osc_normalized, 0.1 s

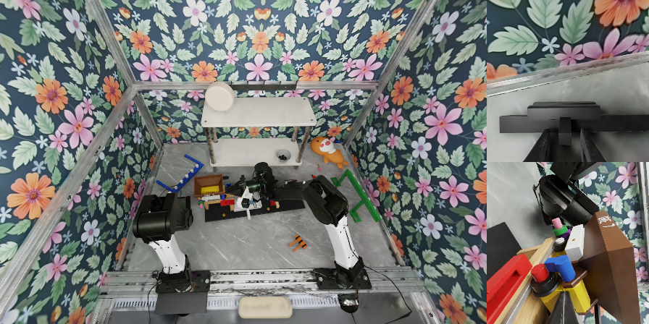R 335 142 128, -12 98 -18, 32 21 92, 0. L 259 472 18, 23 86 -46, 96 -26 -2, 31. Camera -125 84 908, 63 -1 -78, -2 -100 0

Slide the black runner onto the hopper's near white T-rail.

[0.000, 0.000, 0.000, 0.000, 0.000, 0.000, 1.00, 0.001, 0.000, 0.006, 0.004, -0.007, 0.003, 0.41]
